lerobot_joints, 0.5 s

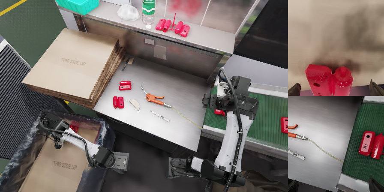R joints -14 77 100 -84 -6 -10, 276 -277 319, 52 -1 -86, -2 -100 0, 91. L joints 68 159 94 -18 8 -107, 189 645 -226, 17 7 -98, 9 99 9, 91. Camera -106 35 962, 51 4 -86, 9 -100 2
{"right_j1.pos": -13.5, "right_j2.pos": 76.6, "right_j3.pos": 100.2, "right_j4.pos": -83.6, "right_j5.pos": -6.0, "right_j6.pos": -10.3, "right_grip.pos": 100, "left_j1.pos": 68.4, "left_j2.pos": 159.2, "left_j3.pos": 93.9, "left_j4.pos": -17.5, "left_j5.pos": 8.2, "left_j6.pos": -106.8, "left_grip.pos": 99}

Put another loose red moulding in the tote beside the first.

{"right_j1.pos": -13.5, "right_j2.pos": 76.6, "right_j3.pos": 100.2, "right_j4.pos": -83.6, "right_j5.pos": -6.0, "right_j6.pos": -10.3, "right_grip.pos": 100, "left_j1.pos": 70.4, "left_j2.pos": 154.5, "left_j3.pos": 91.0, "left_j4.pos": -18.7, "left_j5.pos": 9.3, "left_j6.pos": -104.3, "left_grip.pos": 100}
